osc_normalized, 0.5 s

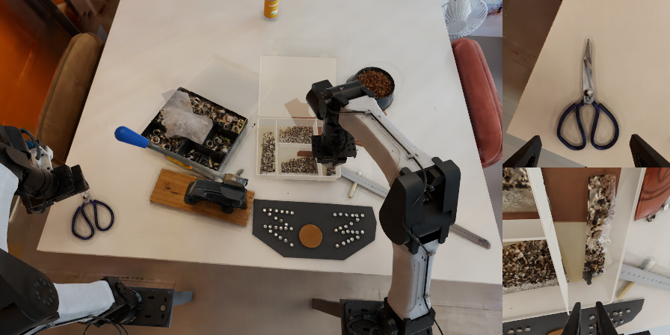R 373 -178 64, -14 -16 -98, 2 -99 16, 15. L 244 476 92, 11 8 -99, 49 -87 -1, 85. Camera 58 25 779, 38 1 -93, 5 -100 1

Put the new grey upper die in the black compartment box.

[-0.018, -0.021, -0.095, 0.000, 0.000, 0.000, 0.69, 0.000, 0.000, 0.000, 0.000, 0.000, 0.000, -0.80]
